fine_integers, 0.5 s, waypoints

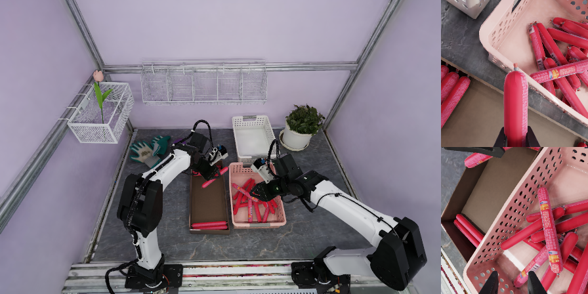R 252 -71 146, 21 62 -76, 56 -71 -43, 28. L 360 71 108, 10 -57 -82, -81 -52 26, 16. Camera -113 67 870, 64 -1 -77, -2 -100 0
25236,-7091,14620,-24116,-6547,-5144,2786,36015,7090,10781,23321,-11607,4908,1569

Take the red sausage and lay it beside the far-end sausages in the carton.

27176,-10327,14020,-24053,-11799,-5026,2748,36870,10075,9181,22156,-16418,3894,932
